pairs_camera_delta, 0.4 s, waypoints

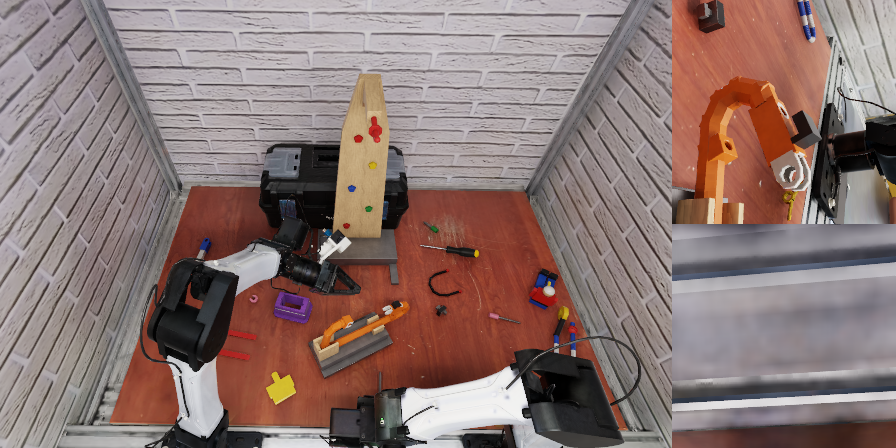R 91 394 796, 2 27 96, -99 -9 4, 31. L 37 149 849, 92 37 11, 21 -24 -95, 36. Camera 887, 1 -63 -78

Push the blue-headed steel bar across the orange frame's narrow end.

R: position x=+3 y=+0 z=+7 rotation rx=+0.6 ry=+0.3 rz=+0.4 grip=-1 | L: position x=+0 y=+0 z=+0 rotation rx=+0.1 ry=+0.0 rz=+0.0 grip=-1
